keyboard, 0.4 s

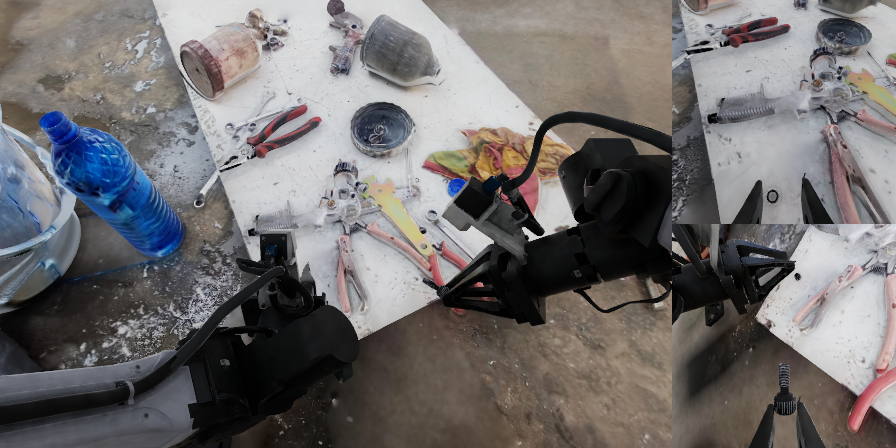R 115 446 139, -77 64 -5, 39 53 75, 14. L -81 508 191, 5 52 85, 100 -4 -3, 25. Camera 562, -4 88 46, 100 5 0

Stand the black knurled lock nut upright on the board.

R> x14 L> d5 f13 w2
